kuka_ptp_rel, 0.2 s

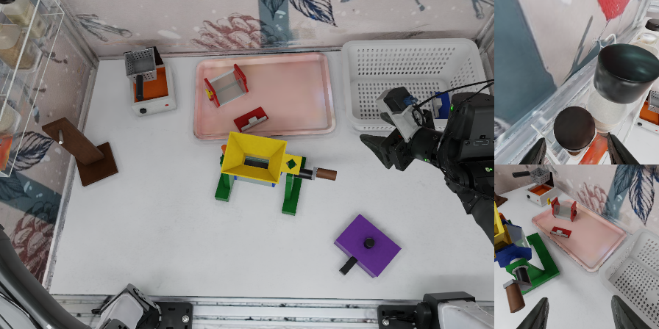R joints 5 70 57 -24 -33 -27, 346 -186 255, 61 60 -51, 72 -69 6, 60. L joints 46 66 86 -45 6 2, 255 531 413, 71 56 -43, 62 -79 1, 58. Camera -11 7 905, 40 8 -91, 2 -100 -8

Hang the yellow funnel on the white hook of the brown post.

R: PTP_REL {A1 -1.18, A2 3.41, A3 3.80, A4 -2.65, A5 2.31, A6 1.13}
R: GRIP(58.9)
L: PTP_REL {A1 -0.75, A2 -1.58, A3 -0.19, A4 -1.14, A5 -0.07, A6 1.40}
L: GRIP(58.3)
